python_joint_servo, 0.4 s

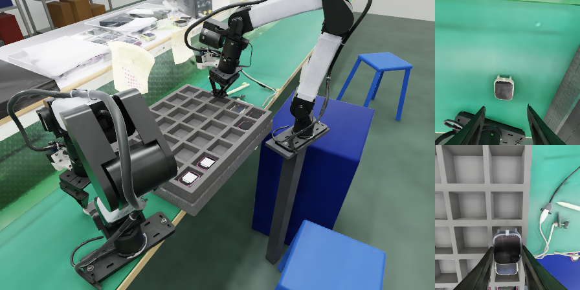R joints 31 80 59 -54 5 15, 253 -175 114, 26 7 -96, 26 -97 0, 41. L joints -1 54 34 -64 -3 -23, 141 318 62, 11 5 -99, 38 -92 0, 64. Camera -402 403 581, 59 -51 -62, -65 -76 0
right.servo_j([0.537, 1.393, 1.030, -0.946, 0.084, 0.267])
right.gripper.move(0.041)
left.servo_j([-0.009, 0.941, 0.589, -1.113, -0.049, -0.398])
left.gripper.move(0.064)

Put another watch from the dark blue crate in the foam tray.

right.servo_j([0.541, 1.387, 1.010, -0.938, 0.079, 0.268])
right.gripper.move(0.035)
left.servo_j([-0.015, 0.927, 0.587, -1.115, -0.064, -0.404])
